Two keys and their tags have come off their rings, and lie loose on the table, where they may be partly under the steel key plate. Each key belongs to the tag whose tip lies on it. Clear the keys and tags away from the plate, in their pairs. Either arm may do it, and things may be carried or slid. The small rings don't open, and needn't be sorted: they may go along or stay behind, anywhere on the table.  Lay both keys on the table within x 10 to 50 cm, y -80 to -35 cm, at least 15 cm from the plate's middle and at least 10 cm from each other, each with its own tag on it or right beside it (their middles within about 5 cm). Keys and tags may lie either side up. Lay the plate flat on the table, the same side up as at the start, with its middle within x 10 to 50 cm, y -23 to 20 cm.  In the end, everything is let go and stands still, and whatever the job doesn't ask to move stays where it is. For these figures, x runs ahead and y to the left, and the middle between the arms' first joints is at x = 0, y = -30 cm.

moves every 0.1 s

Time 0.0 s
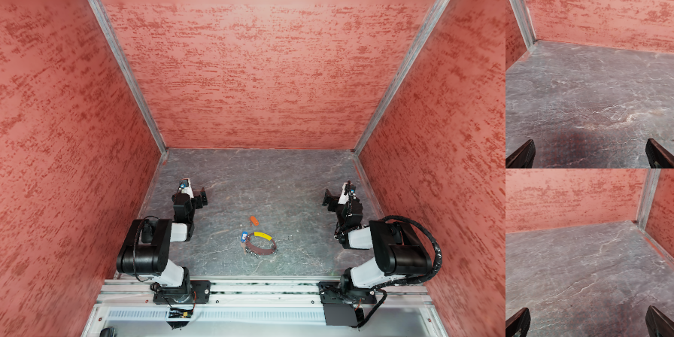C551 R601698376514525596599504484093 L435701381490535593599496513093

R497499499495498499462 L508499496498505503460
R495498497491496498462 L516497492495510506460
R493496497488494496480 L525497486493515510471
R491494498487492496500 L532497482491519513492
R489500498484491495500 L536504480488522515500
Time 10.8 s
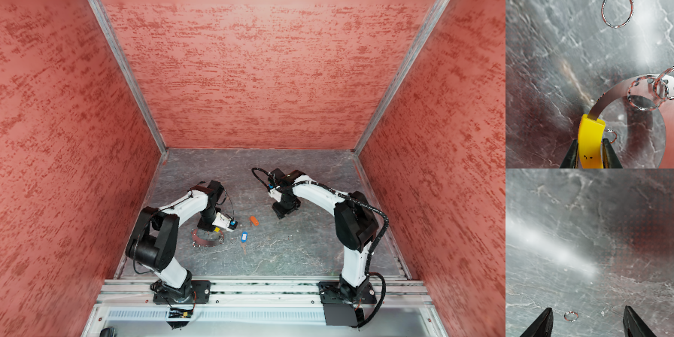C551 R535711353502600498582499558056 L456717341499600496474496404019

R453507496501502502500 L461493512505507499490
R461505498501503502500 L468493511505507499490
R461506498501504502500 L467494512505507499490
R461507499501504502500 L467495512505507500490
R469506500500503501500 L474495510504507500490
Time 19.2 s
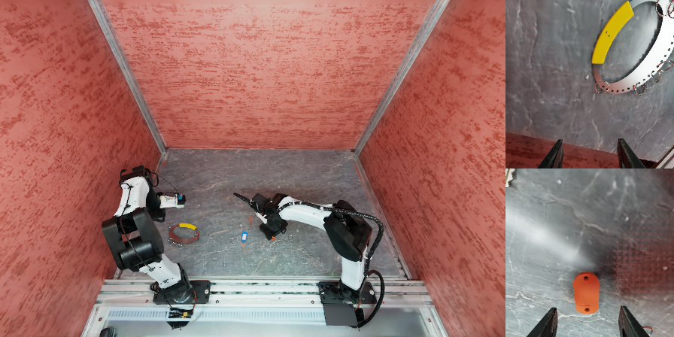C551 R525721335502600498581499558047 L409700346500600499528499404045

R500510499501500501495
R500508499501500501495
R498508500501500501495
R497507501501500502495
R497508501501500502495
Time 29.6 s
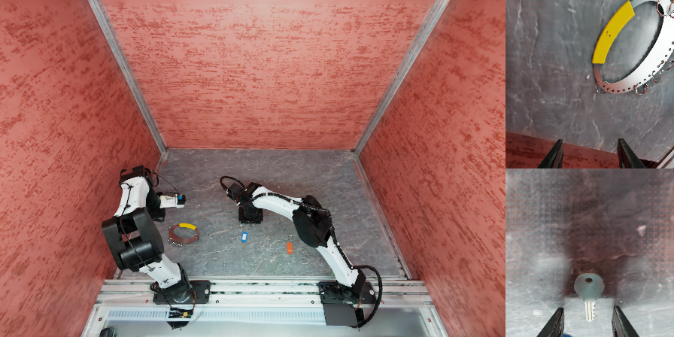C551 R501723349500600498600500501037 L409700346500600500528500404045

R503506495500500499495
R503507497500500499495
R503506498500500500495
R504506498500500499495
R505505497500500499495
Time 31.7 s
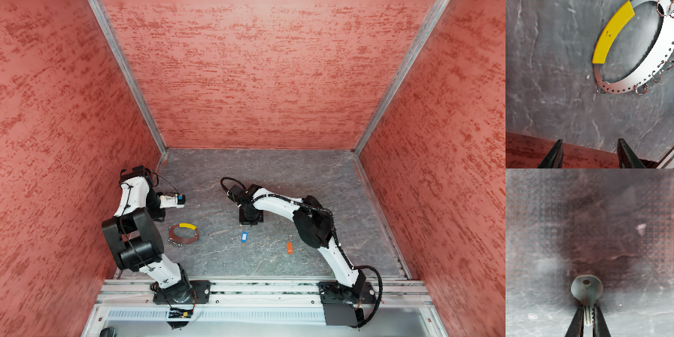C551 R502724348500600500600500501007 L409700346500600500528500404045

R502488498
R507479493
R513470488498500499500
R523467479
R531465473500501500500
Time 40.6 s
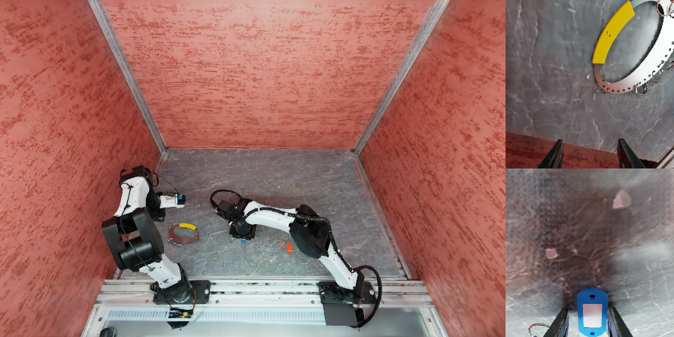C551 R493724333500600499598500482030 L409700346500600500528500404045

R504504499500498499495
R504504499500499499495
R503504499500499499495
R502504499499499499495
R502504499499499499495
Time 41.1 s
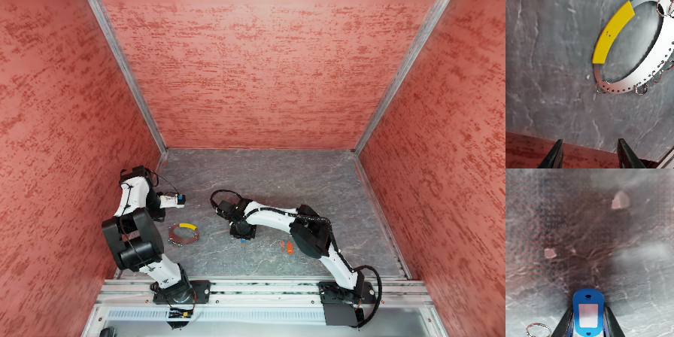C551 R494724333500600499599500483022 L409700346500600500528500404045

R502504499499500499495
R502504499499500499495
R502504499499500499495
R502504499499500499495
R502504499499500499508
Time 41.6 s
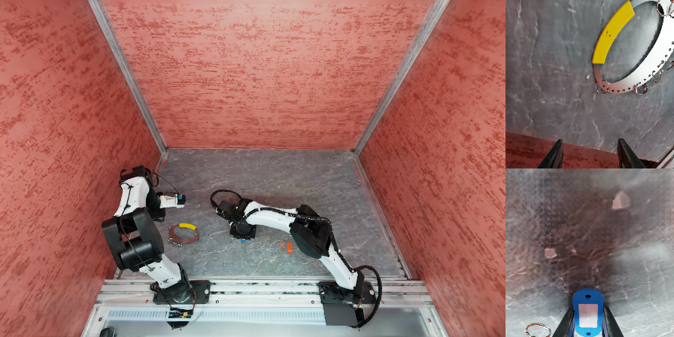C551 R494724333500600499599500484021 L409700346500600500528500404045

R502504499
R502504499
R502495499499500499505
R502486499
R509478504499498499500
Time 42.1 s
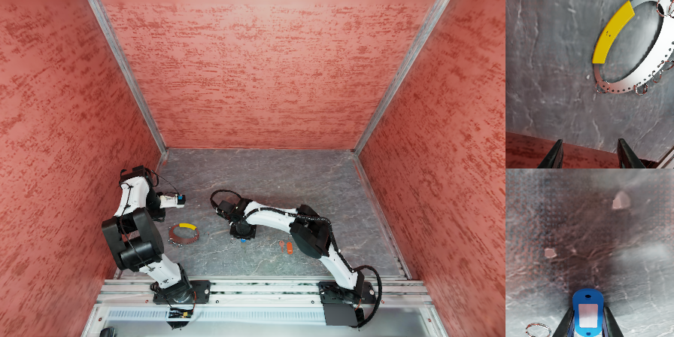C551 R494724333500600499599499484021 L409700346500600500528500404045

R517470509499496499500
R525467516500494500500
R534466524501494501500
R531465524501494503500
R531467524502493503500
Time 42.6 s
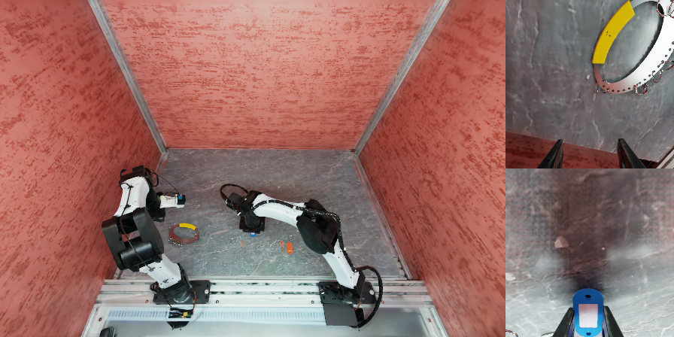C551 R505721339504600496599496490021 L409700346500600500528500404045

R531471524502491504500
R535475524502491503500
R535476527503491504500
R532476530503490505500
R527477527504490505500
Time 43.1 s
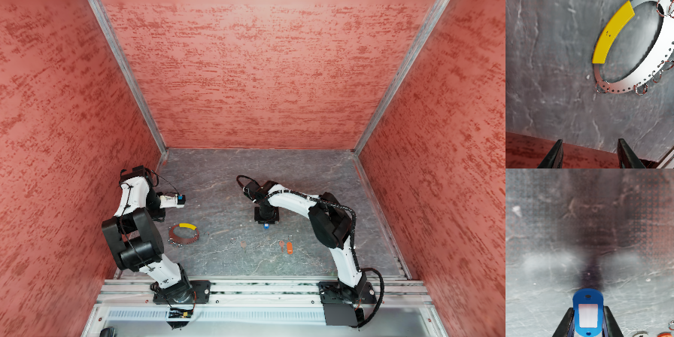C551 R521720347505600494600495498021 L409700346500600500528500404045

R528479527504490505500
R530482527504490505500
R523481523504492505500
R523482524505492505500
R521483522505492505500
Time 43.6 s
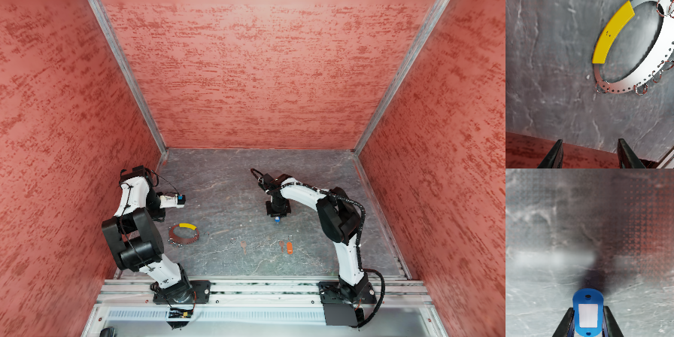C551 R533721355504600494600496507021 L409700346500600500528500404045

R516483518505493504500
R515484518505494504500
R513485517505494504500
R512486515505495504500
R511487514505496504500
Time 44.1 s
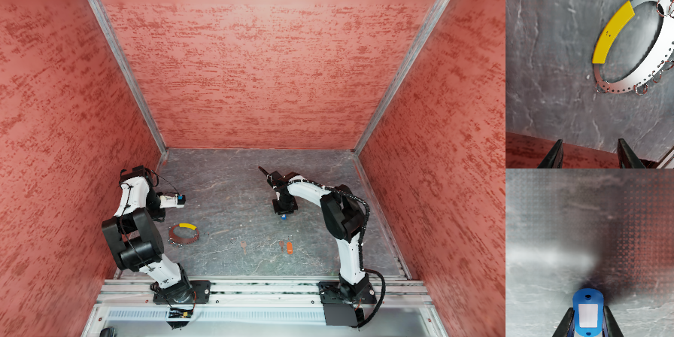C551 R541723359504600494599497513021 L409700346500600500528500404045

R507487512505497504500
R504487511505497504500
R503487510505498504500
R502487509505499504500
R502489507504500503500
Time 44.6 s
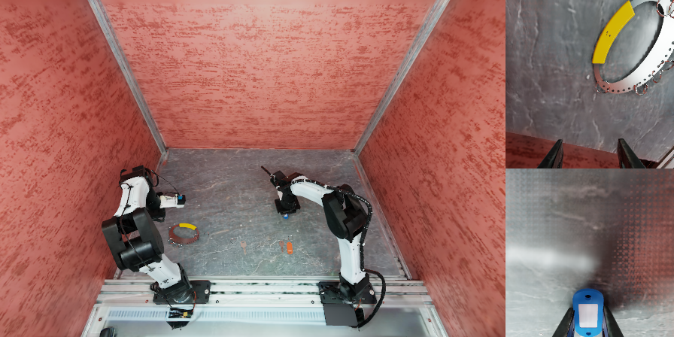C551 R543724360503600495598498517021 L409700346500600500528500404045

R501492506504500503500
R501494505503501502500
R501494505503501502500
R501494505503501502500
R502494505502501502500
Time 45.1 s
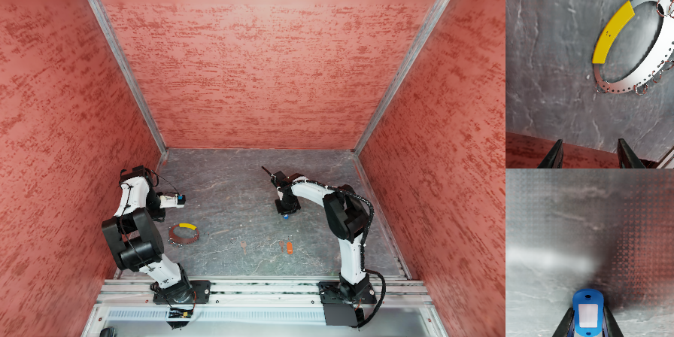C551 R543724360502600497598498518021 L409700346500600500528500404045

R501493505502501502500
R501493505
R501493505
R501493505
R500494504
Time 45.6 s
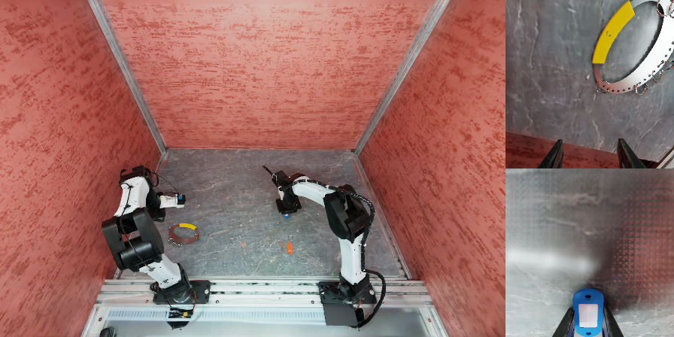C551 R544724361502600497599499517021 L409700346500600500528500404045

R498494502
R497494500
R497494500
R497494500
R497495500
R497496500
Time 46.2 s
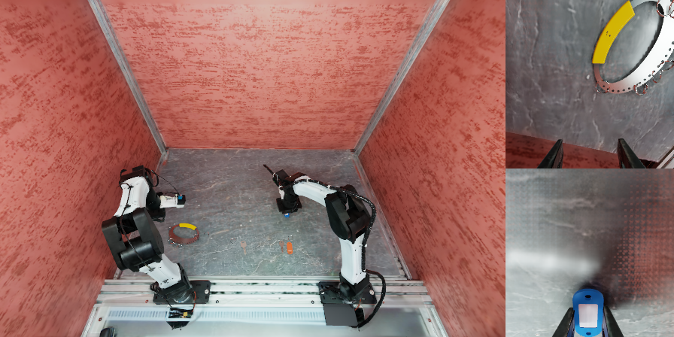C551 R544723362501600498599499517021 L409700346500600500528500404045

R498498500
hold
hold
R500498500500500500522
R500498500500500500522
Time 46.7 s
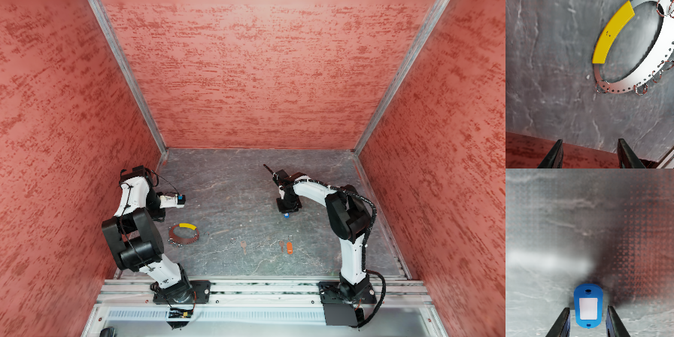C551 R544723362501600498599499517035 L409700346500600500528500404045

R497491498500500500515
R495484496
R485482488
R475482480
R469488472
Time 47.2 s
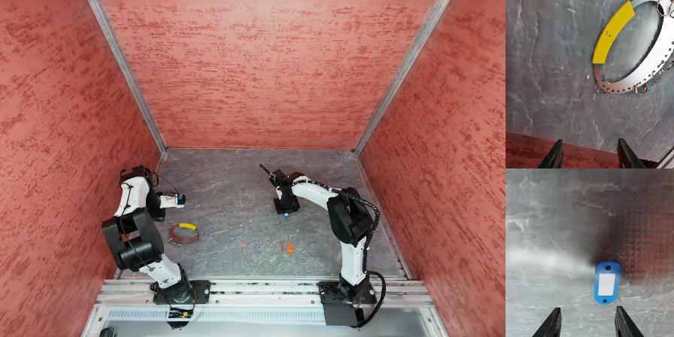C551 R539718357501600499598500519043 L409700346500600500528500404045

R468492469500501499500
R473495474
R475497474499503499500
R474498473499504500500
R470497471500503500500
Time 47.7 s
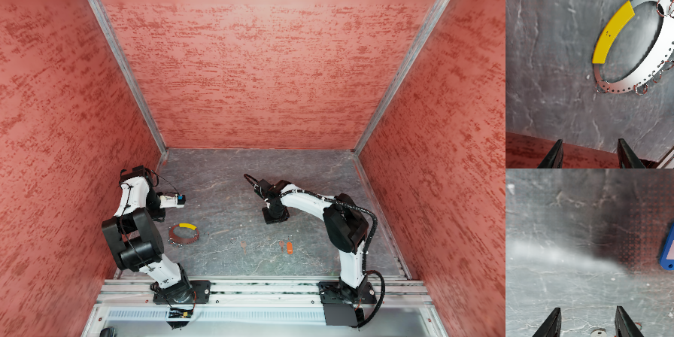C551 R526716346501600498598499522043 L409700346500600500528500404045

R478497480500504500500
R476497480500503500500
R474497479500504500500
R472499477500503500500
R469503472
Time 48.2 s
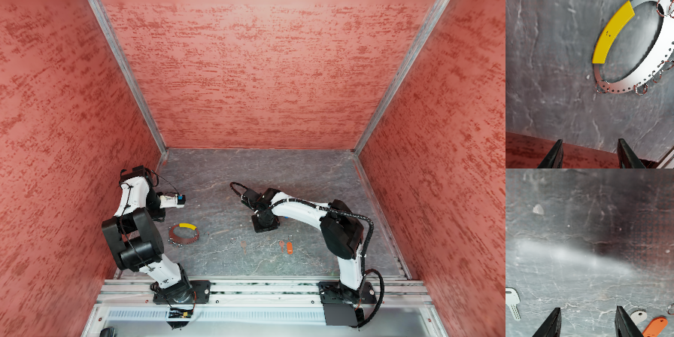C551 R515714336500600500597501523043 L409700346500600500528500404045

R469507470499503499500
R476510477499504498500
R477514477498504497500
R478517478498504496500
R483516483498504496500
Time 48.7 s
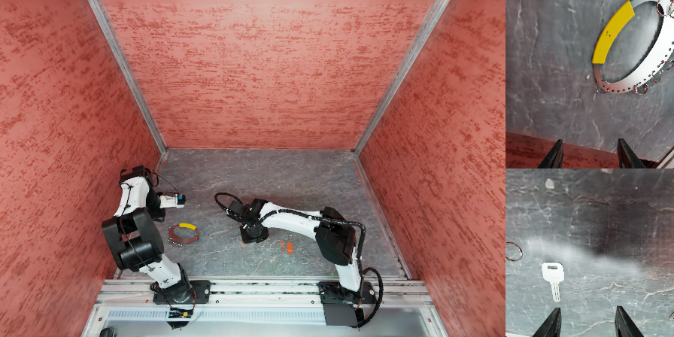C551 R503713326498600500597502523043 L409700346500600500528500404045

R484517484498503496500
R486517486499503496500
R487517487499503496500
R489518488499502497500
R492519491499502496500
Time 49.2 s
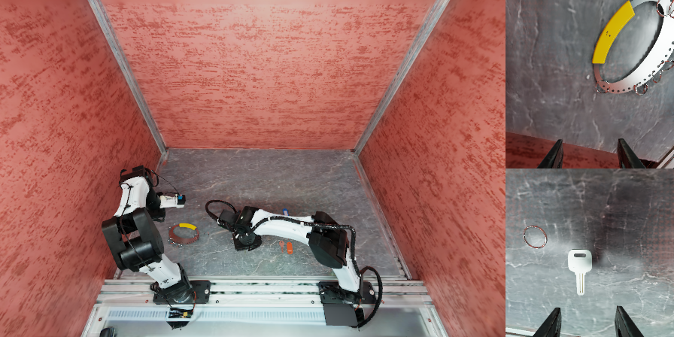C551 R497714320498600500597502523043 L409700346500600500528500404045

R494519494499502497500
R493519495499502497500
R495517497499502497500
R496519498499502497500
R497520499499502498500
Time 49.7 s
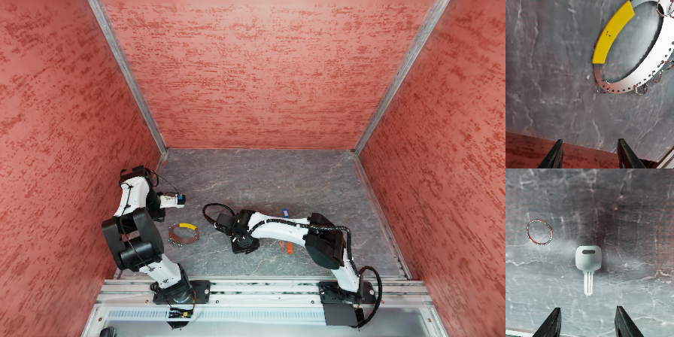C551 R495716318499600499597501522043 L409700346500600500528500404045

R498522500
R498521500
R500521499499501497500
R501521498499501496500
R502520498499501496500
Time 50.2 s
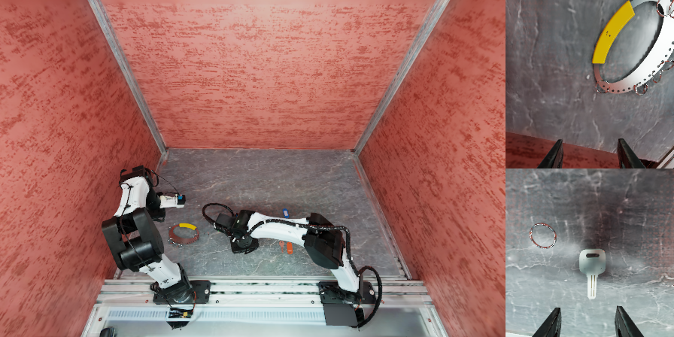C551 R494717318498600499598502522043 L409700346500600500528500404045

R502520499499501496500
R502518499499501497500
R502516499499501497500
R502510499
R501504500
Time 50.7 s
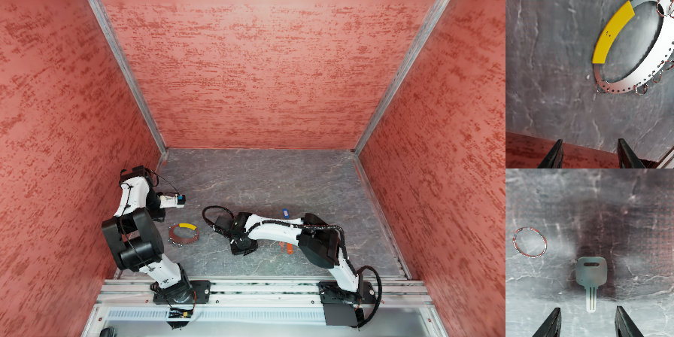C551 R495721318501600498598499521043 L409700346500600500528500404045

R501502500
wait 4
R503503501500501500495
R504505502500501500495
R503505502501501500495
R500503503501501501495
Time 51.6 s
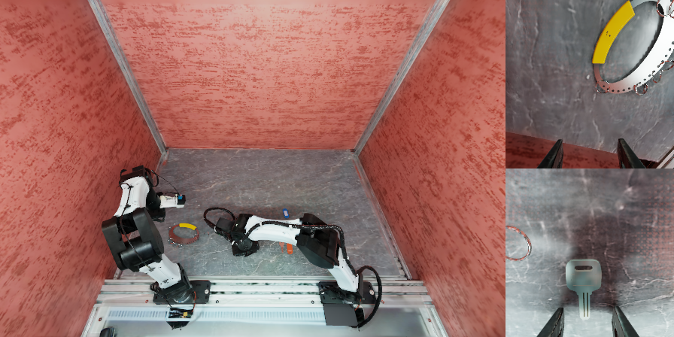C551 R496724317502600498598498521036 L409700346500600500528500404045

R498503503501501501495
R499504503501501501495
R499505502501500501495
R499504502501500500495
R500503502501500500495
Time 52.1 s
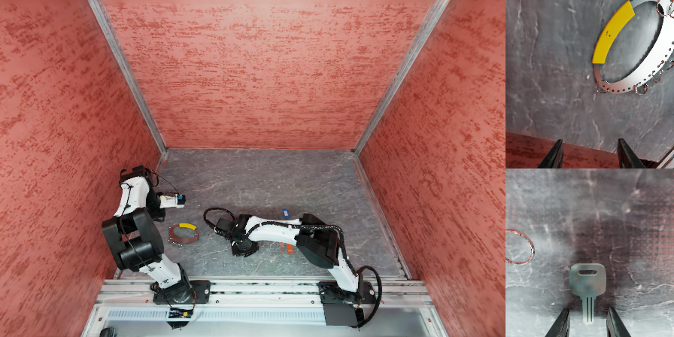C551 R495724318501600498598500521027 L409700346500600500528500404045

R501503502500500500495
R501502502500501500495
R502502502500500499495
R502502502500500499495
R502502502500500499495
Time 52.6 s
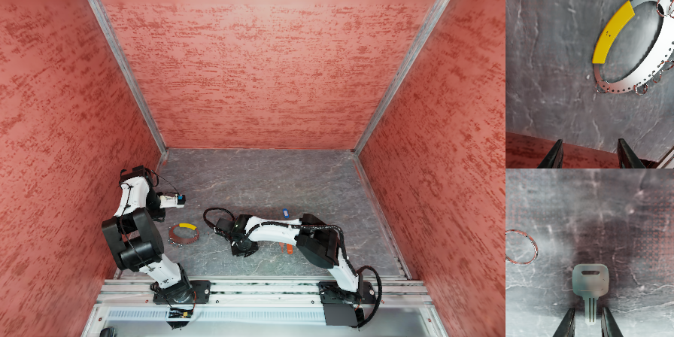C551 R495724318500600498598500521019 L409700346500600500528500404045

R502502501500500499495
R502502502500500499495
R502502501500500499495
R502502501500500499495
R502502501500500499495
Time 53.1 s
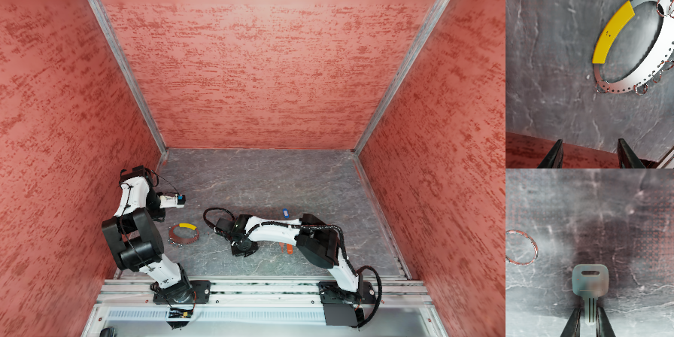C551 R495724318500600498598500521011 L409700346500600500528500404045

R502502501500500499495
R502502501500500499495
R502502501500500499495
R502502501500500499495
R502502501500500499495
R502494501500500499505
R502485501
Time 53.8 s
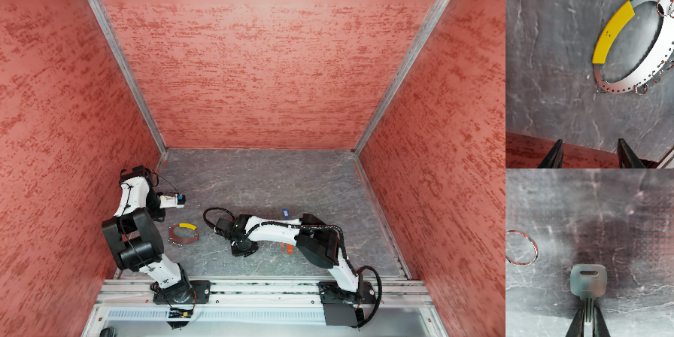C551 R495724318501600498598500521006 L409700346500600500528500404045

R508477507
R514470514
R519468524501501501500
R522466530502500503500
R518465527503499505500
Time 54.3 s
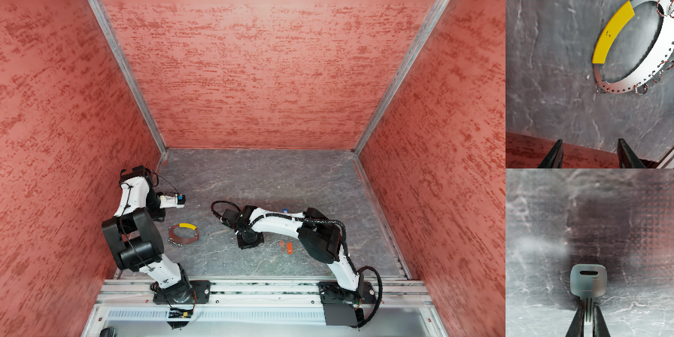C551 R503723325506600496598495517006 L409700346500600500528500404045

R521467526503498505500
R523471526503497505500
R526475527503497504500
R527476530503497504500
R526477532503496505500
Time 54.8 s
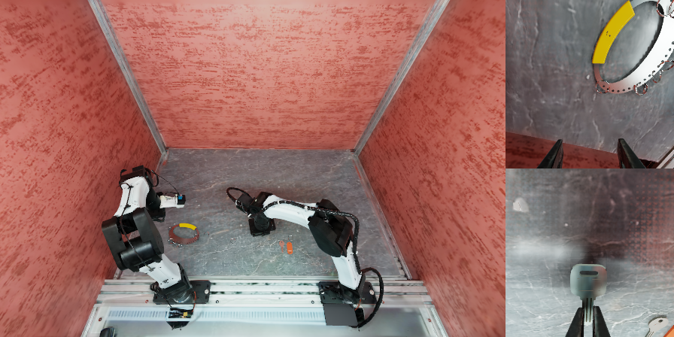C551 R515720336506600495599495515006 L409700346500600500528500404045

R521477528504496505500
R522479528504496505500
R521481529504496505500
R514481524505496506500
R515482525505496506500
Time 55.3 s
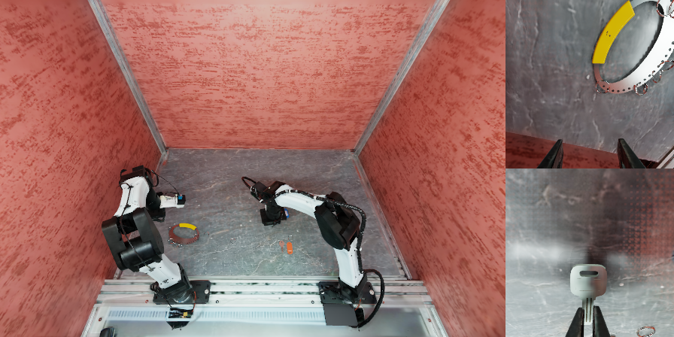C551 R528721347506600494599495514006 L409700346500600500528500404045

R514484523505496506500
R509482519505496506500
R508484519505497505500
R505485517506496505500
R505487516505496505500
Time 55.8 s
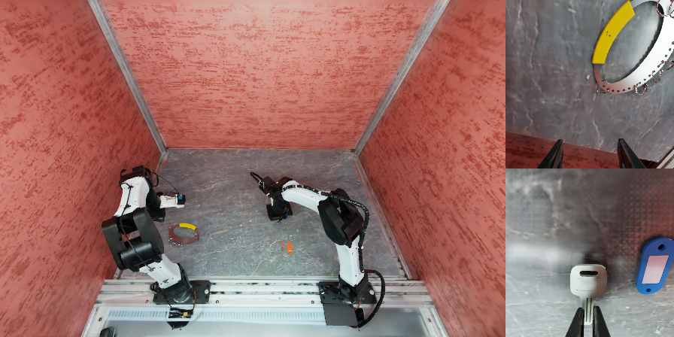C551 R533722352505600494599496515006 L409700346500600500528500404045

R505490513505497505500
R503491511505498504500
R500492508505498504500
R498491509505498504500
R497492508505498504500
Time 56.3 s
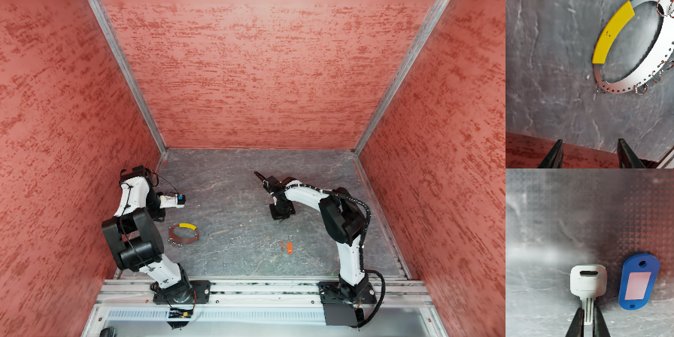C551 R537724354504600495599497516006 L409700346500600500528500404045

R497493506505498504500
R497495504504498504500
R497495503504499503500
R497494503503499503500
R497494503503499503500
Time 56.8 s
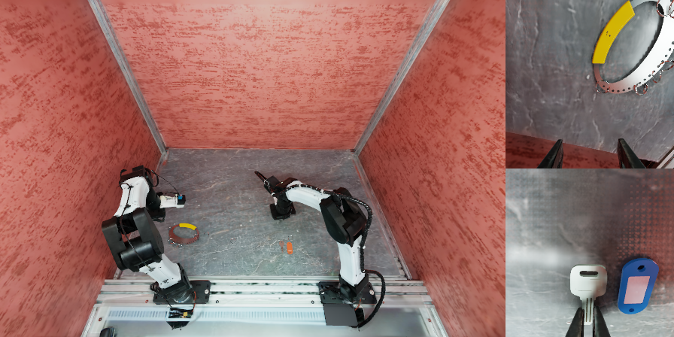C551 R537724354503600496599498516006 L409700346500600500528500404045

R497494503503499502500
R497494503503499502500
R497494503503499502500
R497494503502499502500
R497494503502499502500
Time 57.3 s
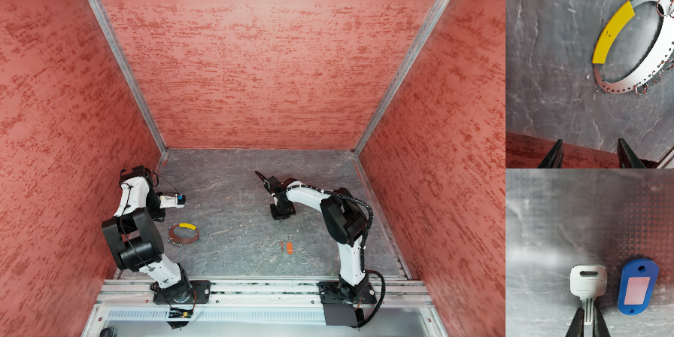C551 R537724354502600497599498516006 L409700346500600500528500404045

R497494503
R498494502
R498494502
R499494501
R499494501
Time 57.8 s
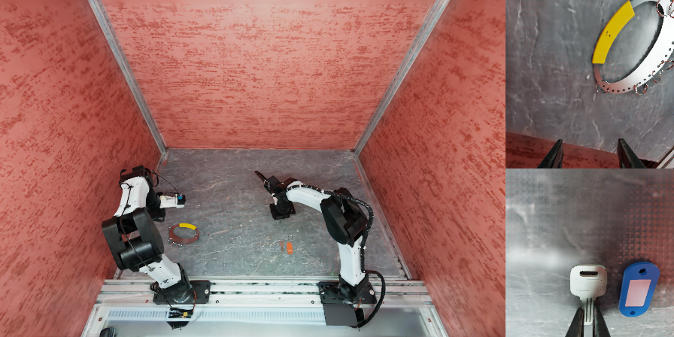C551 R536724355502600498599499517006 L409700346500600500528500404045

R499495501
R499496500
hold
hold
hold
R500492500500500500534
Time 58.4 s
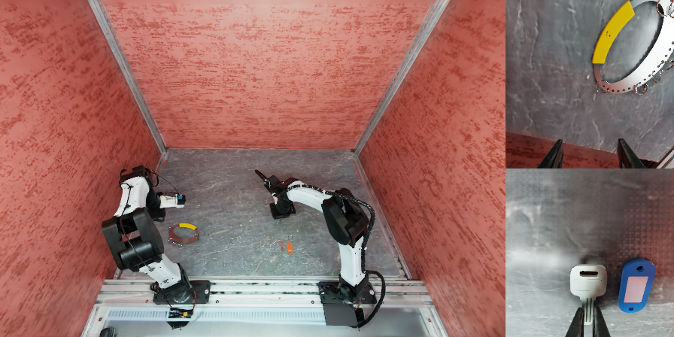C551 R536723355501600499599499517013 L409700346500600500528500404045

R500484500500500500534
R502473501500500500521
R503465502
R508460501
R513459499
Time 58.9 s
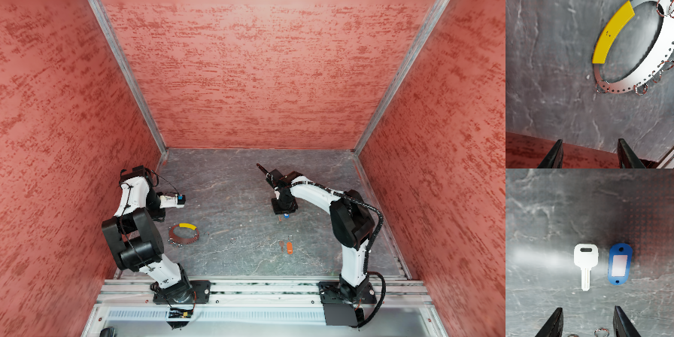C551 R537712356500600500599500517039 L409700346500600500528500404045

R516462497
R517465496
R512478496
R507489496
R503497497
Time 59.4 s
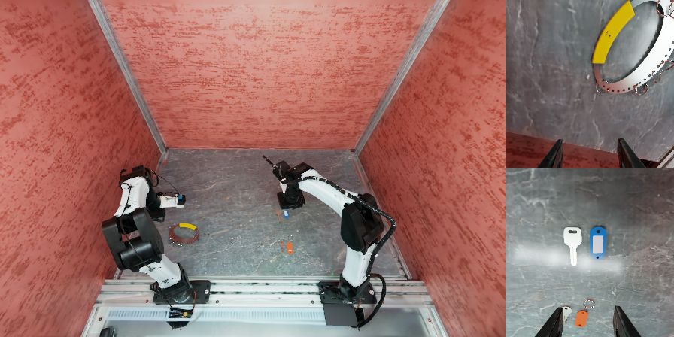C551 R542702355500600499599500516039 L409700346500600500528500404045

hold
hold
hold
R499500502
hold
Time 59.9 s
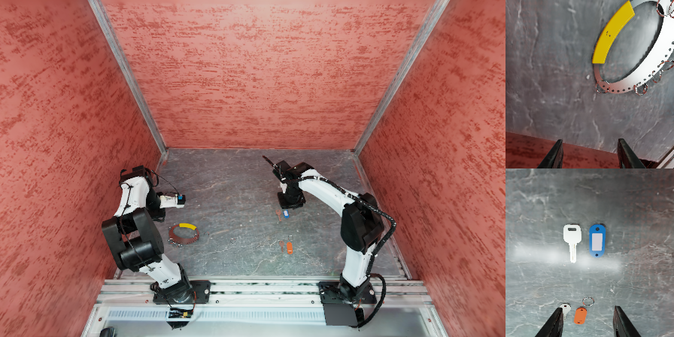C551 R542701355501600499599500517039 L409700346500600500528500404045

R500502501
R500502500
R500502500
R500502500
R500502500
R500502500
R500502500
R500502500
R500502500
R500502500
R500502500
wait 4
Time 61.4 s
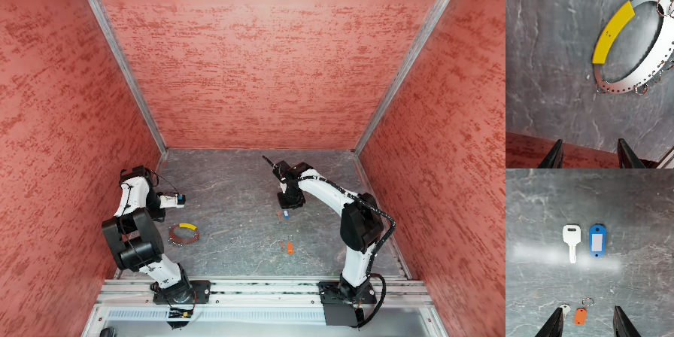C551 R542701355501600499599499517039 L409700346500600500528500404045

done
